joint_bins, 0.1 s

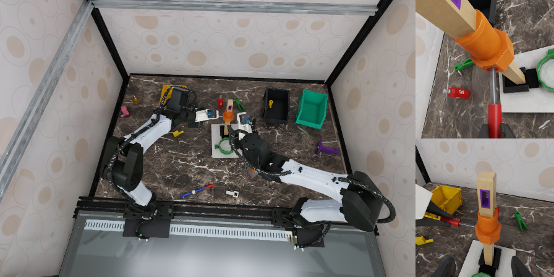R joints 56 75 41 14 33 12, 299 -33 228, 90 35 -28, 35 -94 -4, 52. L joints -21 92 63 -16 32 66, 372 77 174, 38 -70 -60, -87 -6 -48, 13. Camera -156 48 978, 46 3 -89, 5 -100 0

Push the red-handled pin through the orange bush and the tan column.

128 128 128 128 128 128 141 127 128 126 132 127 125 17
